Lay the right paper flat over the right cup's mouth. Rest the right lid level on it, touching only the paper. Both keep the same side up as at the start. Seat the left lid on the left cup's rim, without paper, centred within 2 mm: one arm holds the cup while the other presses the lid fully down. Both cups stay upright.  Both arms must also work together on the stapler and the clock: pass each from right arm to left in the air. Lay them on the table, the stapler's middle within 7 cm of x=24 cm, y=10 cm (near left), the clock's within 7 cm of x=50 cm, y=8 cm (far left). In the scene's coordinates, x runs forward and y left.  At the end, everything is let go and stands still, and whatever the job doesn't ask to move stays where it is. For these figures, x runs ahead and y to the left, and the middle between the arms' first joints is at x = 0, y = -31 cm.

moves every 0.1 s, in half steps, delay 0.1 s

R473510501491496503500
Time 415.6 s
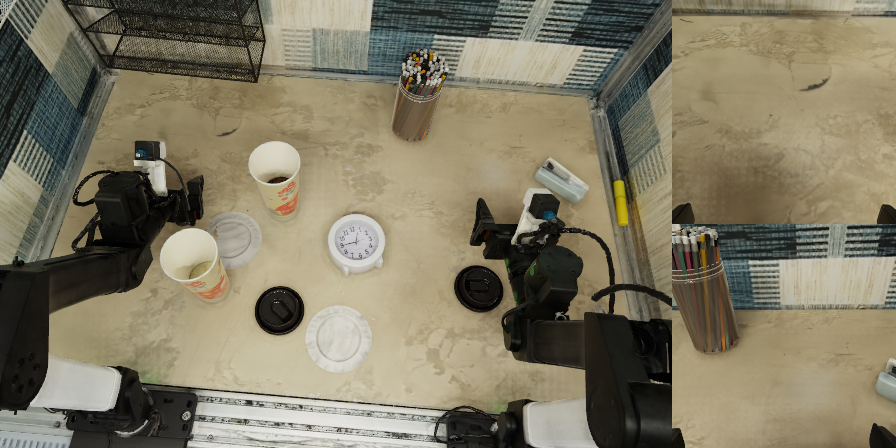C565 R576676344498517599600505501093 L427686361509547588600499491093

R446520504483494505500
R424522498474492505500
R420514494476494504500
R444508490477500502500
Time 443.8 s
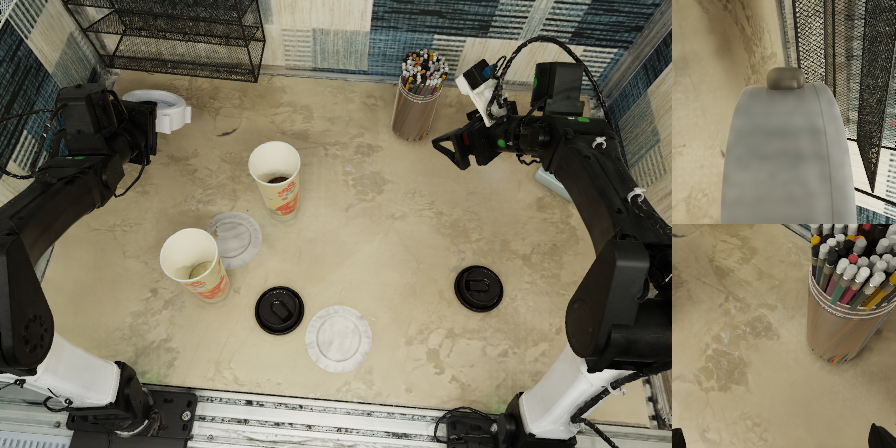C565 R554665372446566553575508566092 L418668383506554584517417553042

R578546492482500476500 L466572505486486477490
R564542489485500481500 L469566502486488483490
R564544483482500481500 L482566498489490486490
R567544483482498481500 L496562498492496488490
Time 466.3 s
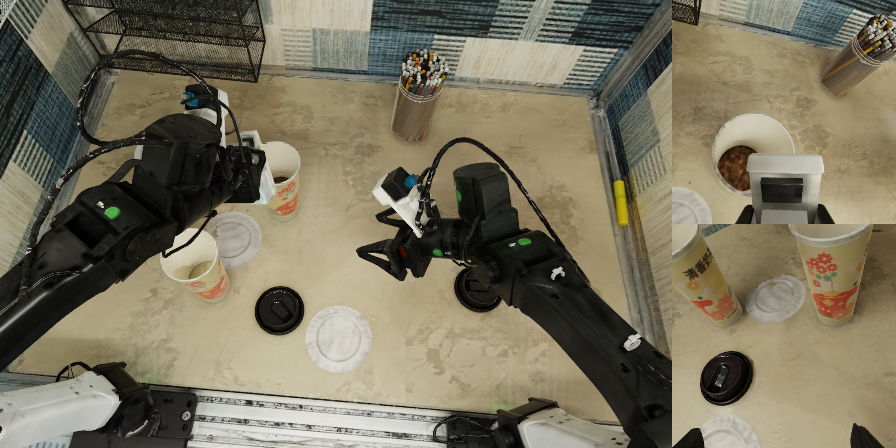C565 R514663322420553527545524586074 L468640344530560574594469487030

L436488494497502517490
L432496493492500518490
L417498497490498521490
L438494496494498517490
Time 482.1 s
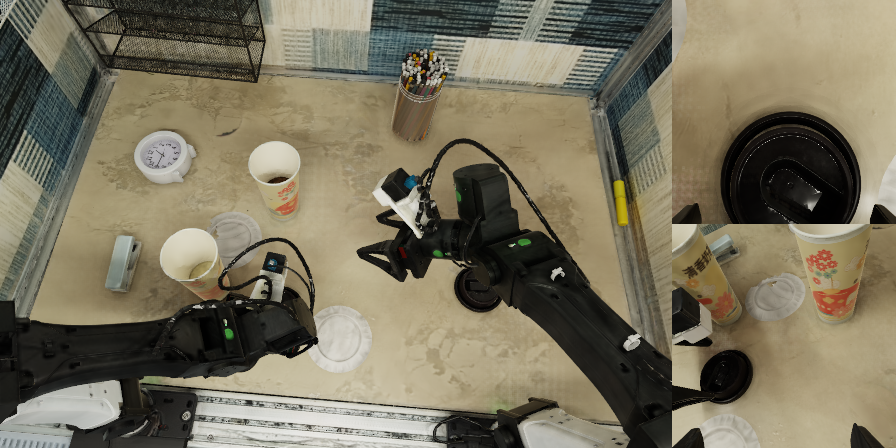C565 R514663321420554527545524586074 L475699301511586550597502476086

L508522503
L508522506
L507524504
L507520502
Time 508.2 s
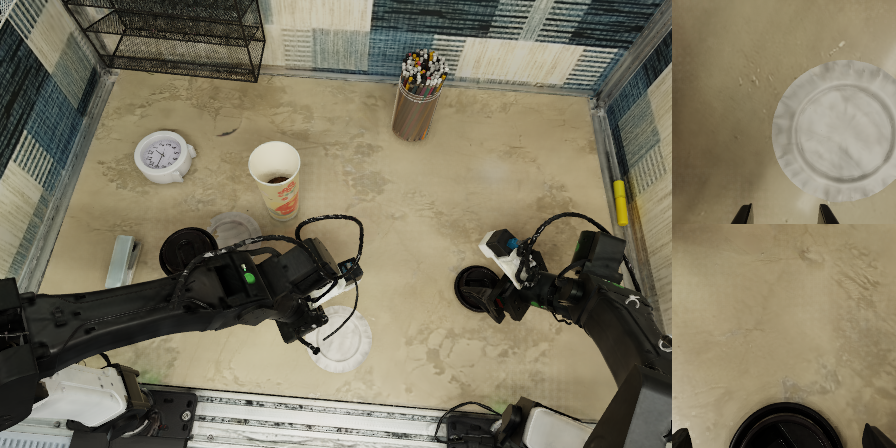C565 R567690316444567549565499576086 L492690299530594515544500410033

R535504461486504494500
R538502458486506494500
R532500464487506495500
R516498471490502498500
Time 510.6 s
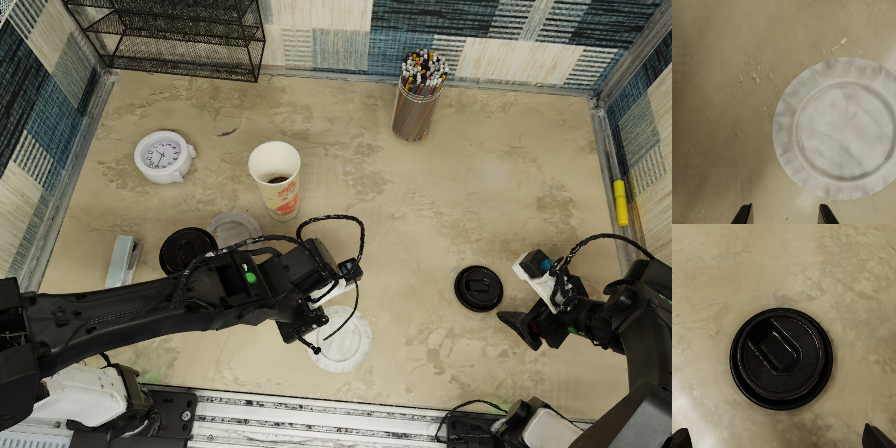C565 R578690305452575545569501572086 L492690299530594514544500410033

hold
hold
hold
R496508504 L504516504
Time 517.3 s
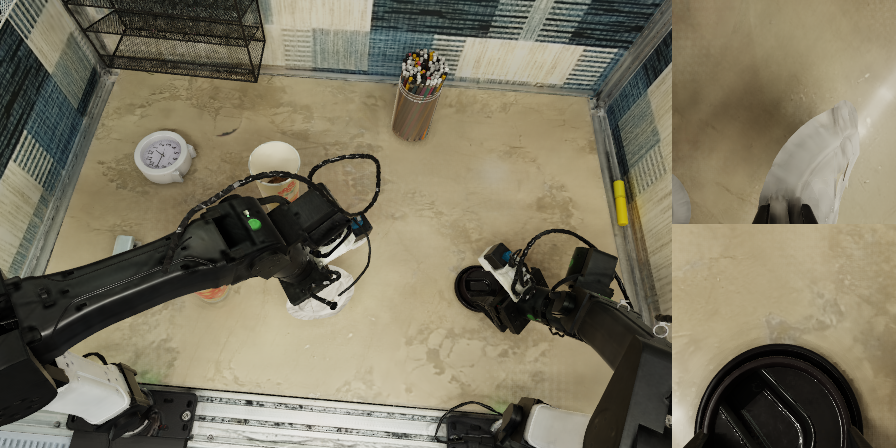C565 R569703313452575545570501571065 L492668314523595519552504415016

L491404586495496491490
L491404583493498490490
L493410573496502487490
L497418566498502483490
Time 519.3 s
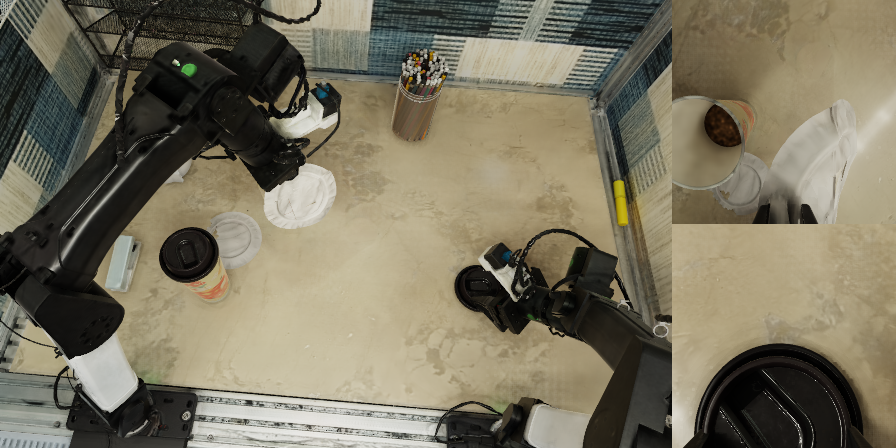C565 R569703313452575546570501571065 L485644338527594519558500419016

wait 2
L507510510
L514518520
L506524538
L496524551
L477518557
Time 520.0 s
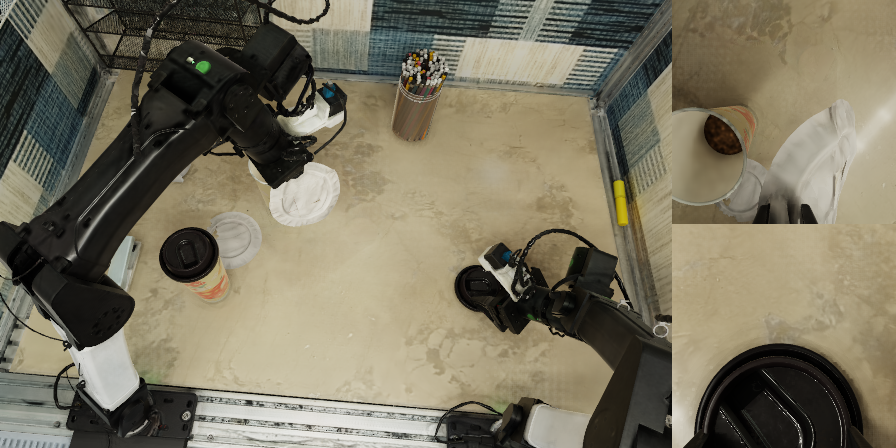C565 R569703313452575546570501571065 L486647342526595518558500419016

L467514559
L463514554
L466518552
L469524549
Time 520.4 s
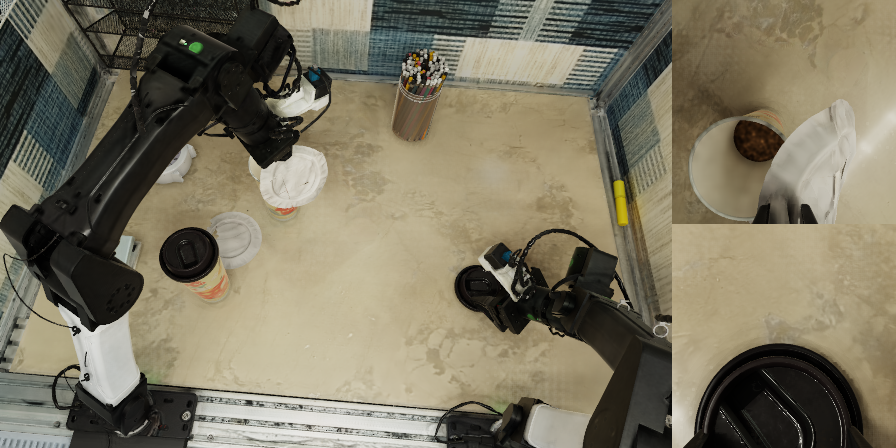C565 R569703313452575546570501571065 L480650352526595519560500420016

L471530547
L473532545
L476532542
L482528531
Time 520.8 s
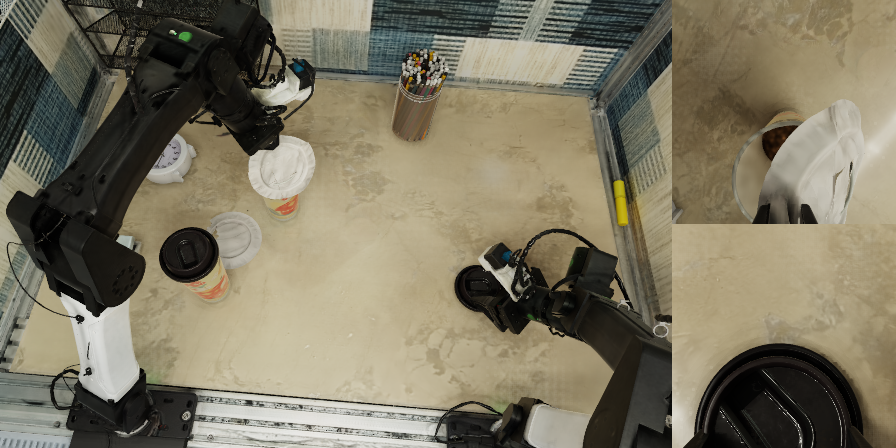C565 R569703313452575546570501571065 L474655360526595520559500420016

L487528524
L490528515
L490530512
L490532510
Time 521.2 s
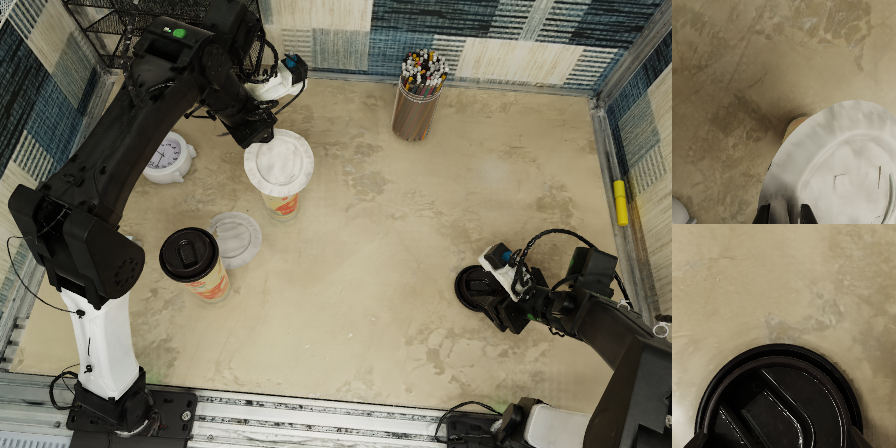C565 R569703313452575546570501571065 L472657364527594521558501419016

L494526506
L494524506
L494524506
L491526505
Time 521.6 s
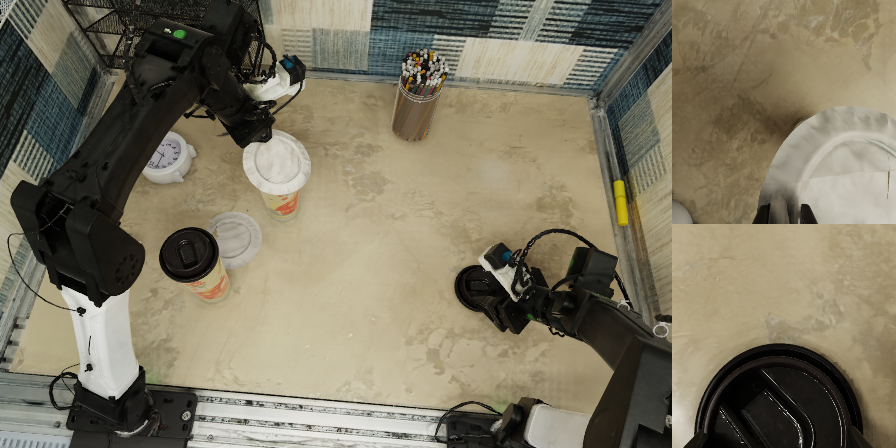C565 R569703313452575546570501571065 L472659365527594521558501419016

L490528507
L491524503
L496520498
L499518496
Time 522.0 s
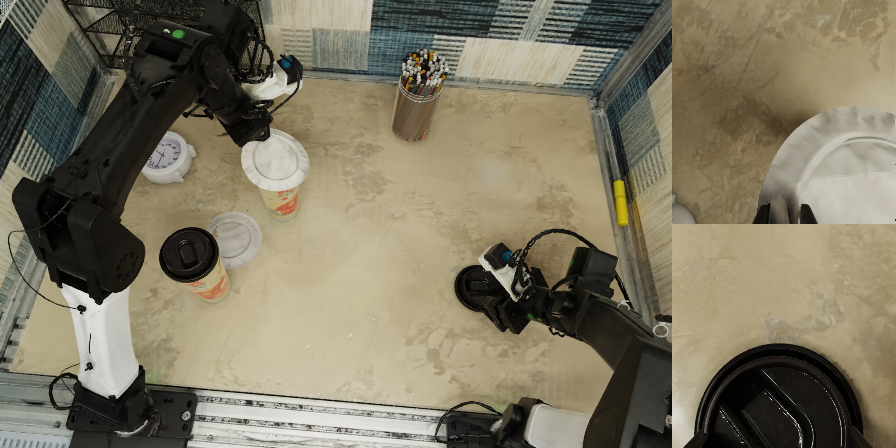C565 R569703313452575546570501571065 L470660367527594521558502419016

L497516494
L497516494
L497516494494500500490
L497514494
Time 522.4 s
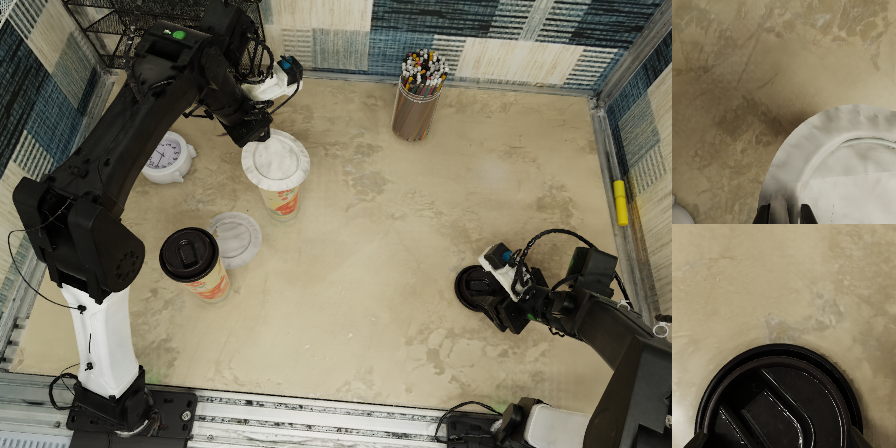C565 R569703313452575546570501571065 L470661367527594520558501419016

L500508497
hold
hold
hold
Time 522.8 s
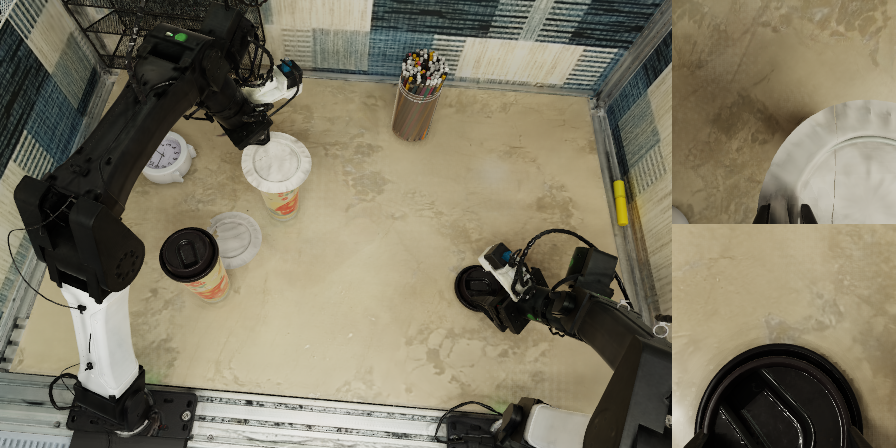C565 R569703313452575546570501571065 L470662366527594519558500419016

hold
R500484500 L500500500500500500514
R500466500 L500500500500500500507
R499444499
R496432493
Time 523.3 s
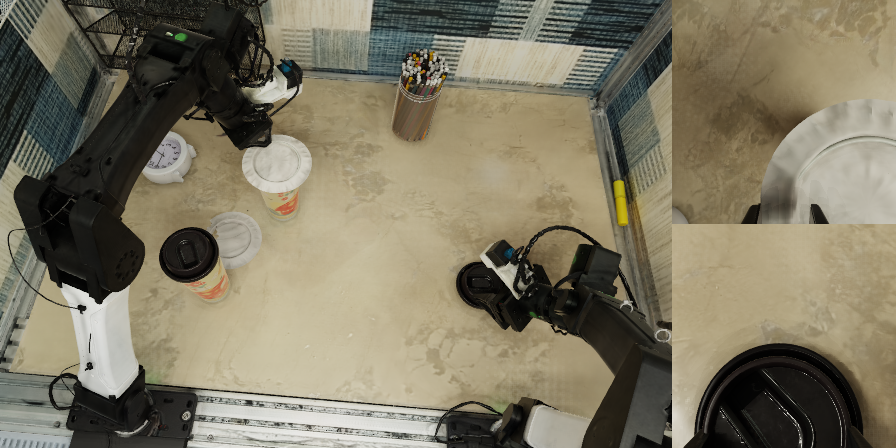C565 R570698315453574548570498571065 L470662366527594519558500419022

R472438497489496505490 L500490500
R449448502481492509490 L500480500
R440460504477490511490 L500470500
R440466510479496509490 L499460499
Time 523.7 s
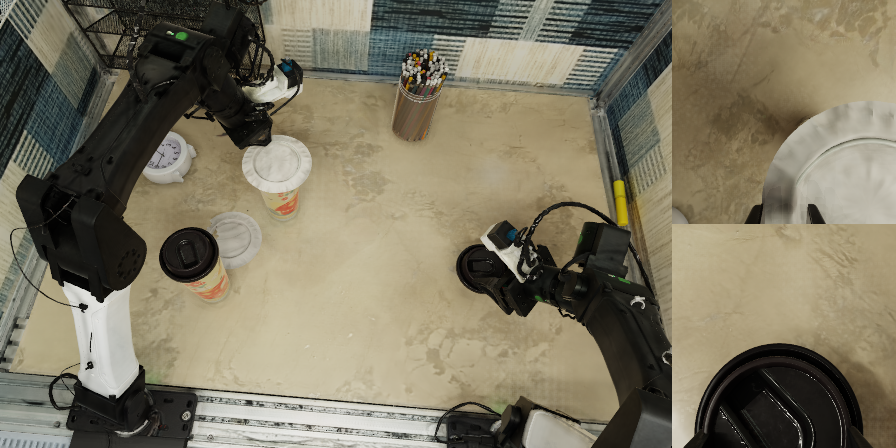C565 R564686319450574545566498576065 L471661367527594519558500419022

R443468516479498507490 L497456497
R439470523480498505490 L496456496500498500500
R460482516483502502490 L495470491
R461482517486504502490 L472484491496490501500
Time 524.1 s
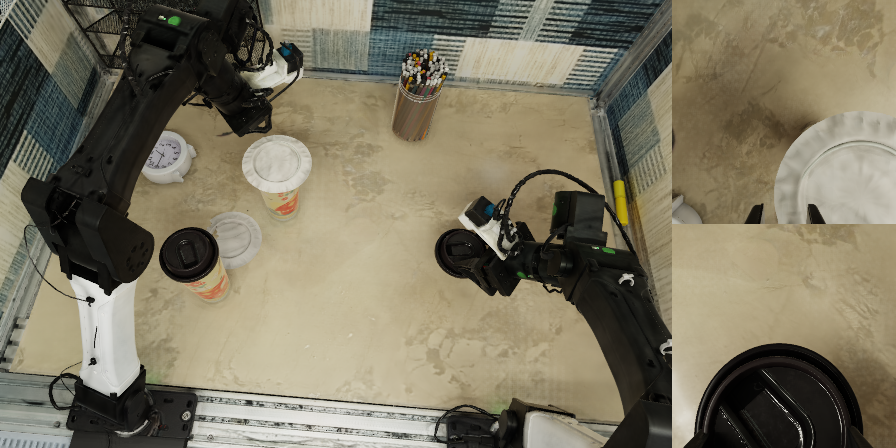C565 R554678323446574539561503579065 L471655368528593522558501419022

R457480519487506501490 L452492496494482503500
R444468528490502501490 L436492503496474501500
R460476525492504500490 L448490497497478500500
R463476525492506500490 L442484494500476500500
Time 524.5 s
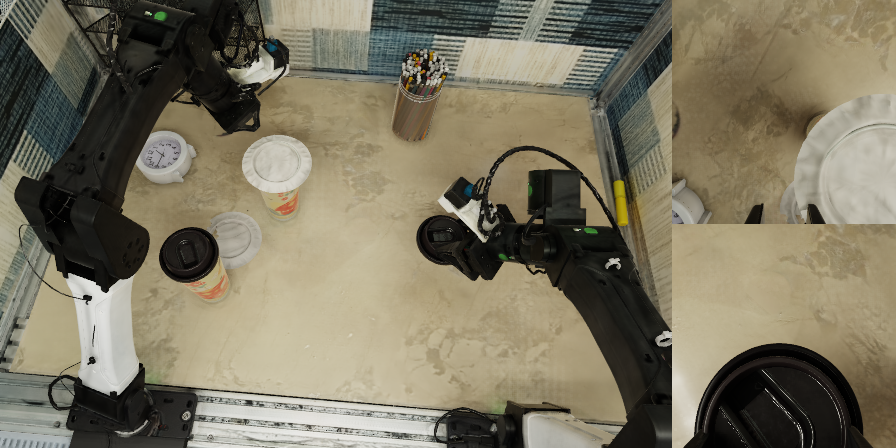C565 R545672327445574538560504580065 L463658370525595519565498424022

R457476522492508500490 L435468493506474500500
R446468527494506500490 L422458497510468499500
R458476523496506498490 L435454498511474500500
R463476525496508498490 L438458501513474502500
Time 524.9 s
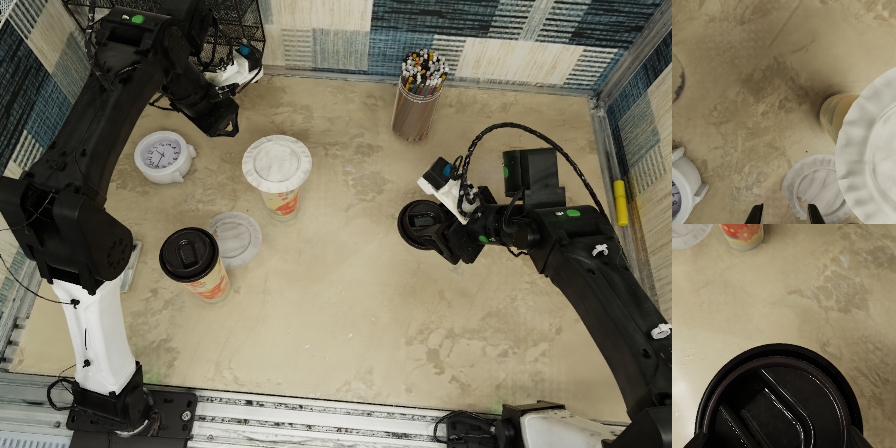C565 R537665330444574538560504580065 L453659369523595520575496433022

R457476524496508498490 L442464500511476503500
R443466530497508500490 L436470497508474503500
R457476524497506500490 L449468499510478502500
R458476526497510500490 L452466499511478503500
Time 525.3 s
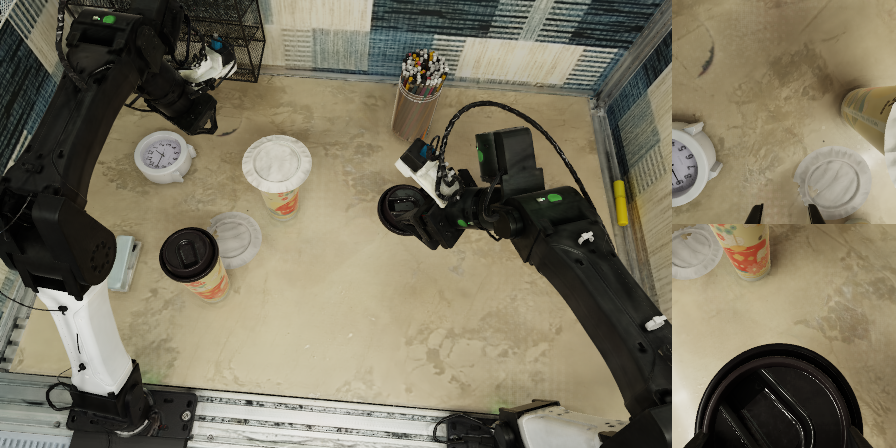C565 R527658334444573539560504580065 L445659370520595522581496442022

R456478526497510500490 L458468496511482503500
R439470528500508500490 L456468495508482503500
R456476526500508500490 L462468495508484503500
R455480529500512500490 L473468495508488503500
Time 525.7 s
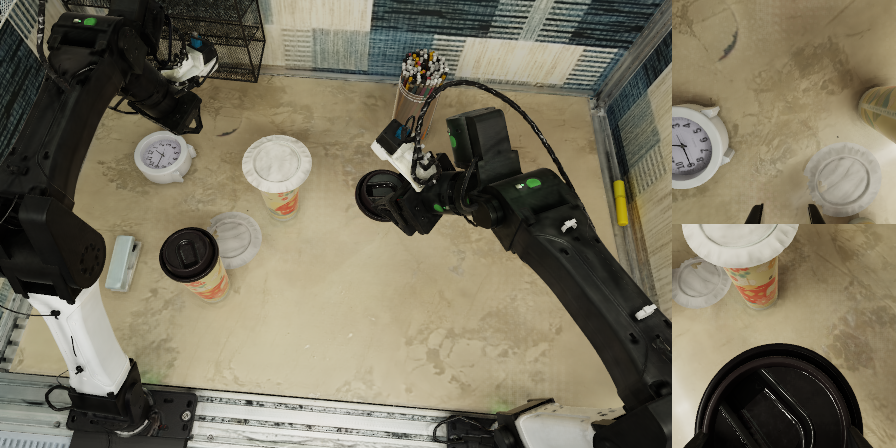C565 R518652336443572540561504579065 L439659370518595524585496448022

R450484531499512499490 L487468493508492503500
R433480534499512499490 L493466493511496503500
R450488529499510499490 L493466493511496503500
R451498533499514496490 L493464493510496504500
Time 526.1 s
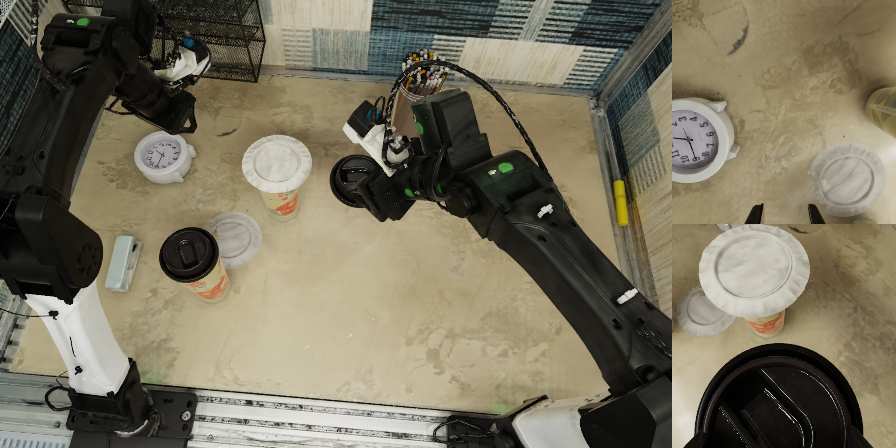C565 R508647339444571542562503578065 L438659369518595524586497450022

R447508540497514494490 L494468497508498503500
R427510545499514493490 L497480500
R447512537499512493490 L499492501
R457522533499512493490 L500496500
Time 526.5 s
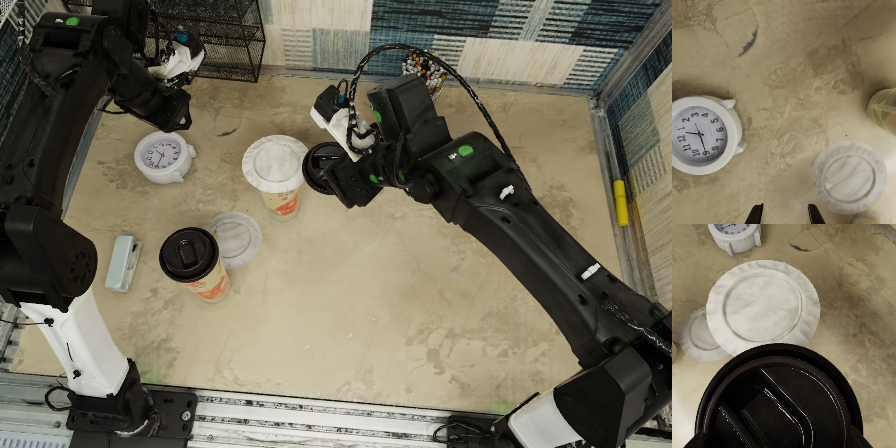C565 R497646343446572543565502576065 L437655369516595528587500451022

R467528532497512491490
R460530533497512491490
R461534529497510491490
R474530522499508493490
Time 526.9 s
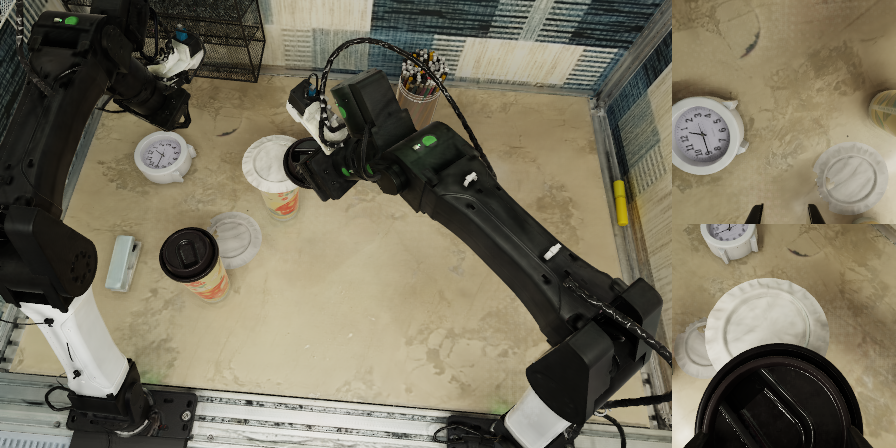C565 R491649346450574544567501574065 L437655369516594529587500451022

R481522518500508494490
R481516515502506496490
R478514515500506497490
R478516512
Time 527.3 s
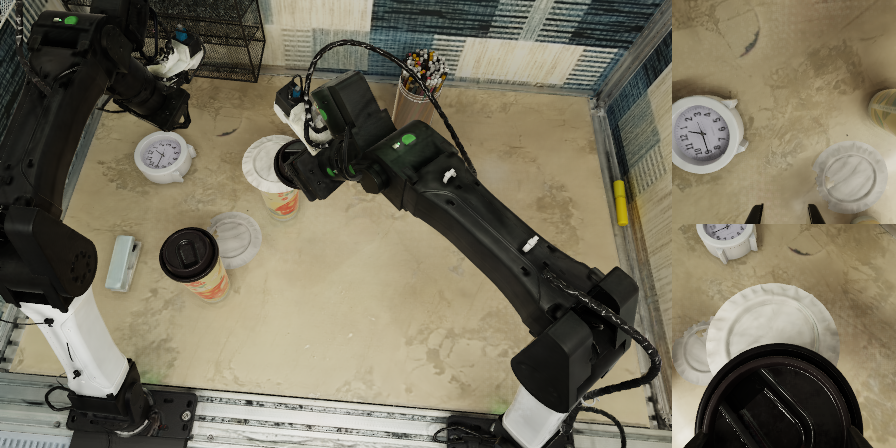C565 R488649347451575545568501573065 L437655369516595528587500451022

R478518512
R481520512
R481518512
R487518512
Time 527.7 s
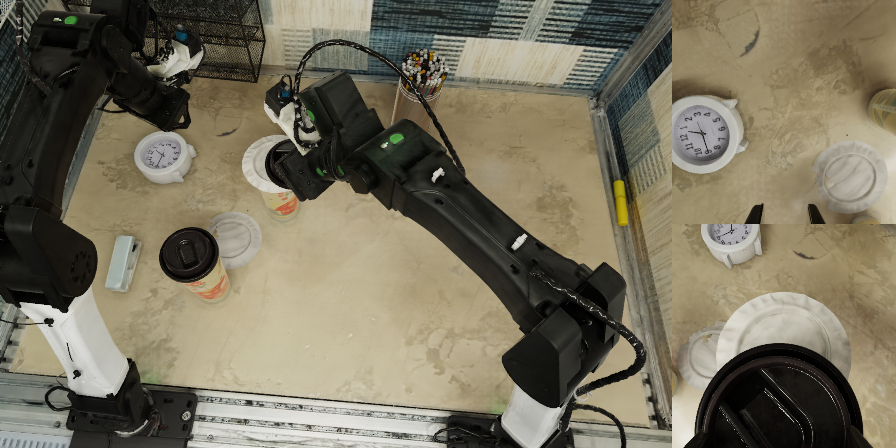C565 R485650347451575545569501573065 L437655369516595528587500451022

R491518514
R495518513
R495516513
R495516513
R495516513
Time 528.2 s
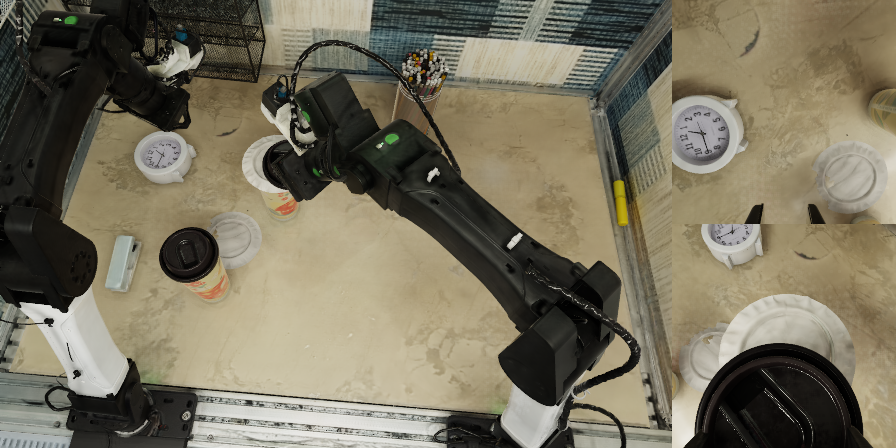C565 R484650347452575545569501572065 L437655369516595528587500451022

R496516510
R497508508
R497500506
R498494504
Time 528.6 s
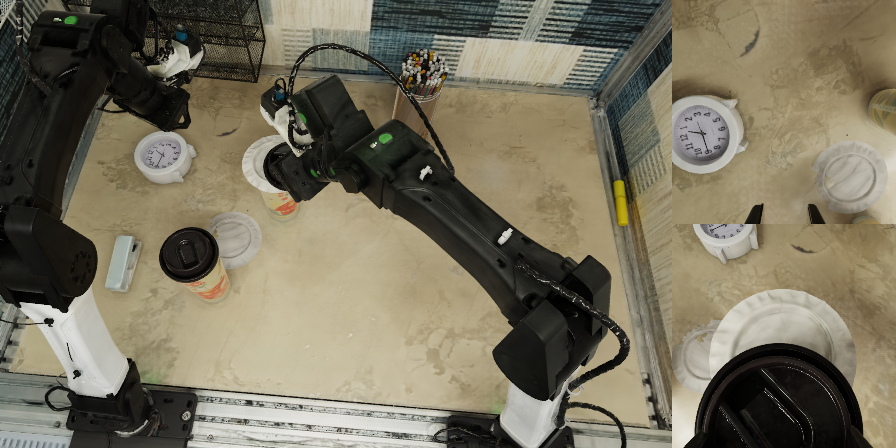C565 R484653348454577544570501572065 L437655369516595528587500451022

R497494503
R497496503
R499496501
hold
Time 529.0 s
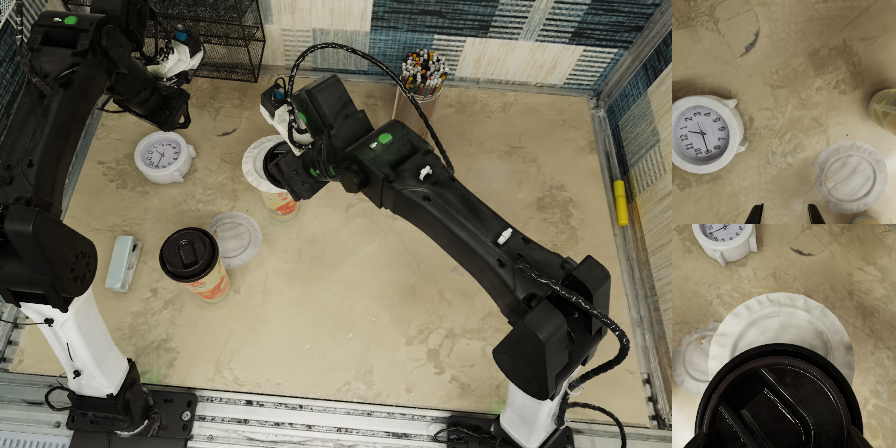C565 R484652348453576545570500572065 L437655369516595528587500451022

hold
hold
R491502508 L501500501500500500540
R481504515 L501500501500500500540
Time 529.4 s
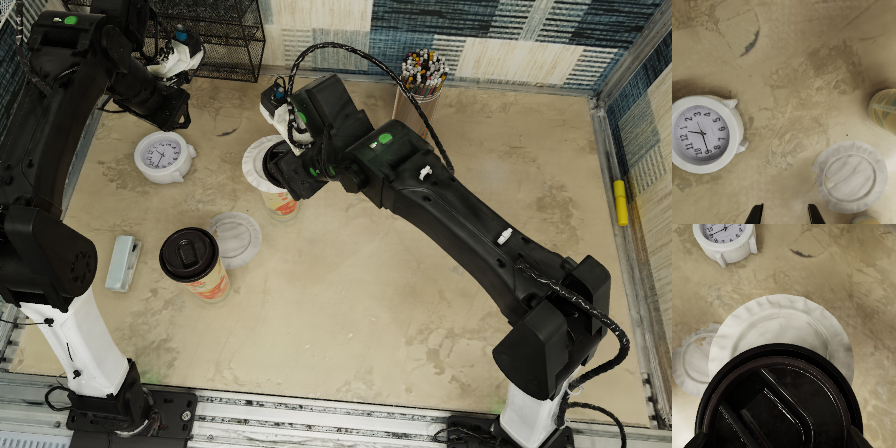C565 R484652348453576545570500572065 L437655369516595528587500451040

R473510523 L500500500500500500529
R470518526 L499500501500500500509
R473526523
R480528519
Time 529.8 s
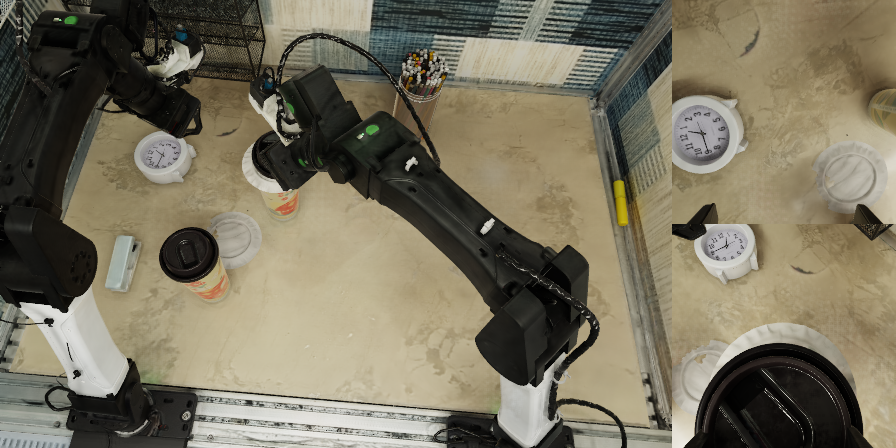C565 R478652354451574547570500572065 L437655369516595528587500451069

R490528510496500496490
R496528504496500496490
R499528501496500496490
R499526501
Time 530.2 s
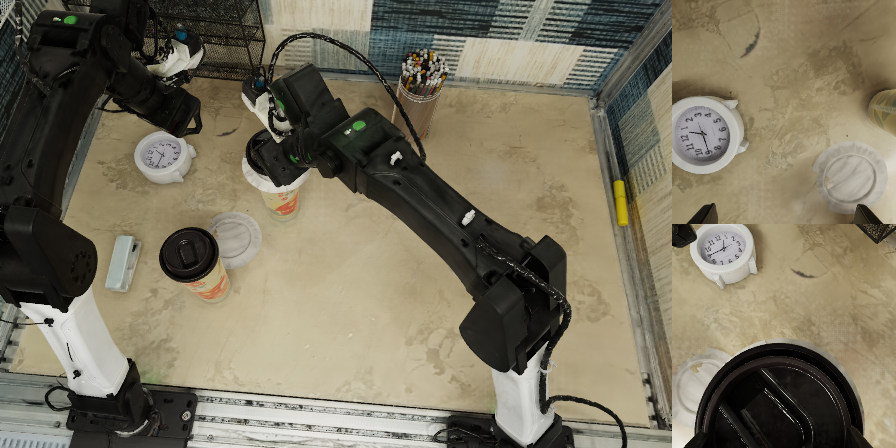C565 R476655355452575546570500572065 L437654369516594529587500451069

R499530501
R499532501
R499534499
R502540496
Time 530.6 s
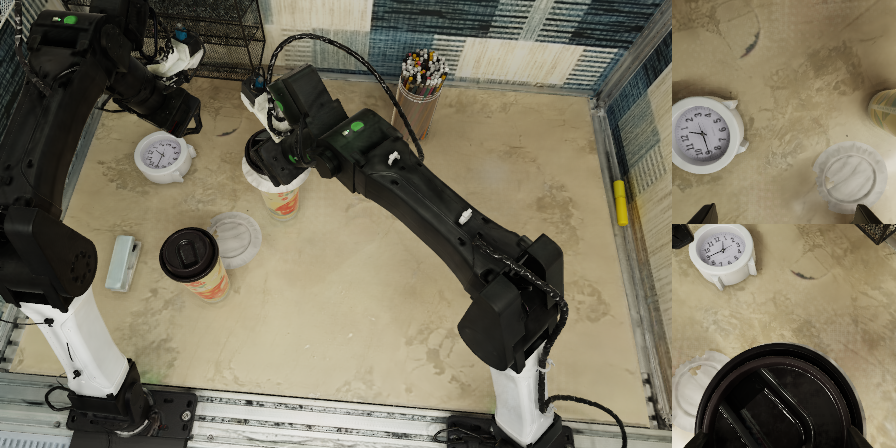C565 R476655356451574547570500572065 L437654369516594529587500451069

R503538494496500496490
R504532496496500496490
R504524496
R504520496
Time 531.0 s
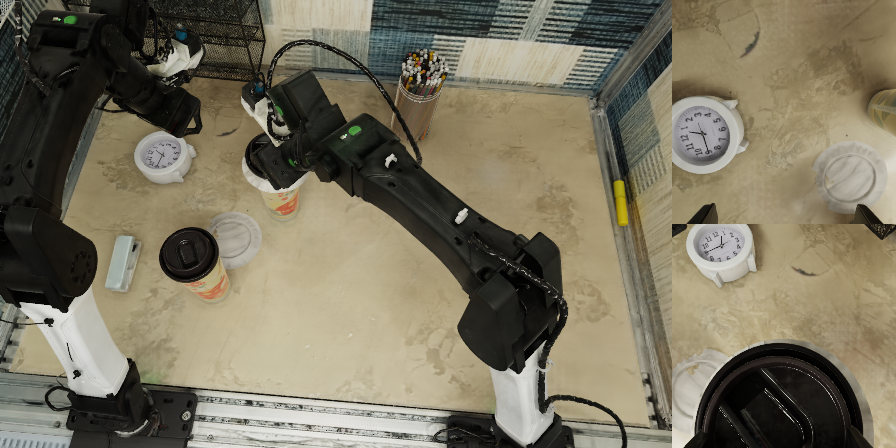C565 R475657356452574547570500572065 L437654369516594529587500451069

R504522496
R504522496496500496490
R504520496
R503514497
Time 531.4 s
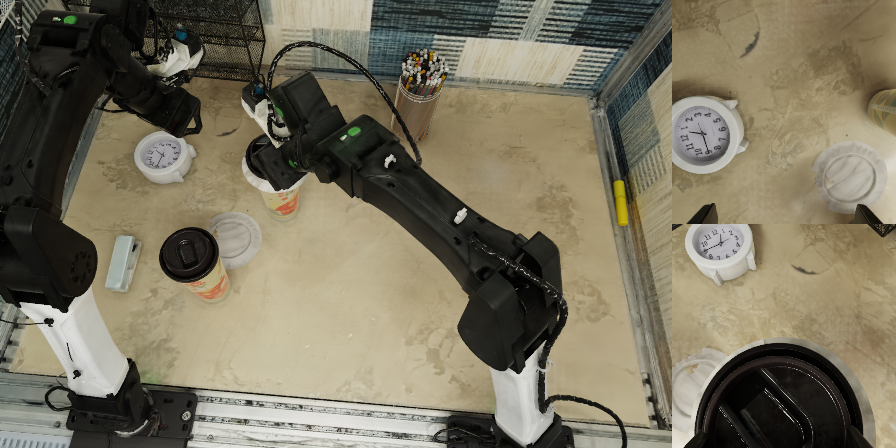C565 R476659356452575546570500572065 L437654369516594529587500451069

R503512497
R501508499
R501506499
hold
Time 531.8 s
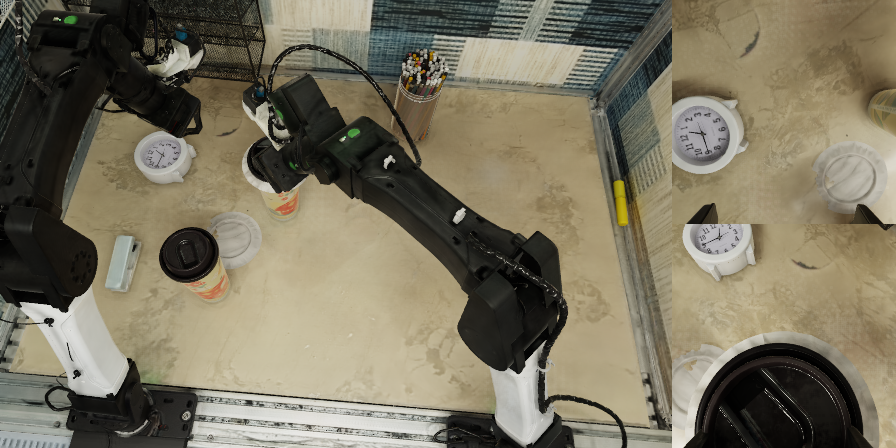C565 R476660355453575546570500572065 L437655369516594528587500451069

hold
hold
R500502500500500500523
R500502500500500500523
R500500500500500500516
